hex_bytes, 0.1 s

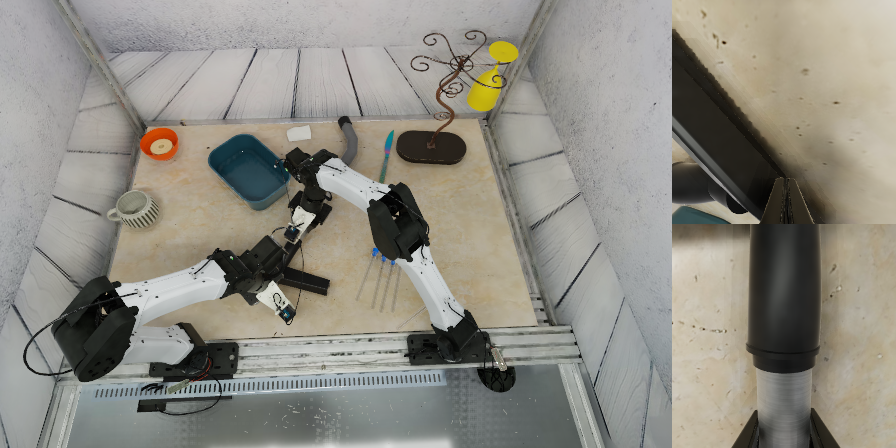R -75 941 509, -24 96 -17, -88 -14 45, 31. L -157 931 338, 14 95 28, -72 29 -63, 0. Camera 968, 1 88 48, 100 -1 0

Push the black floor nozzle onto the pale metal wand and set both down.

7DE8047FE7FA7EA800FFF8078288057D280F802FFF
